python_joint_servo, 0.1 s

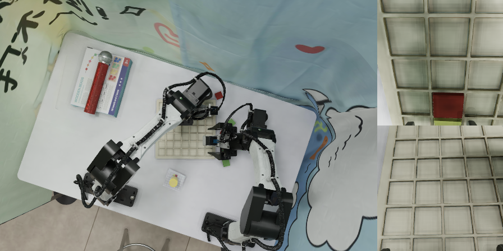R joints 8 115 66 -52 -47 -104, 282 -65 29, -23 71 -67, 95 30 -1, 80. L joints -26 118 86 -56 0 46, 352 60 34, 3 -2 -100, -95 -31 -3, 40. Camera 272 18 1034, 4 1 -100, 31 -95 0
right.servo_j([0.141, 2.004, 1.153, -0.907, -0.823, -1.813])
right.gripper.move(0.080)
left.servo_j([-0.448, 2.053, 1.497, -0.981, -0.001, 0.810])
left.gripper.move(0.040)

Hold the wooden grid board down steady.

right.servo_j([0.141, 2.026, 1.132, -0.848, -0.817, -1.815])
right.gripper.move(0.079)
left.servo_j([-0.455, 2.074, 1.485, -0.968, -0.001, 0.803])
left.gripper.move(0.039)
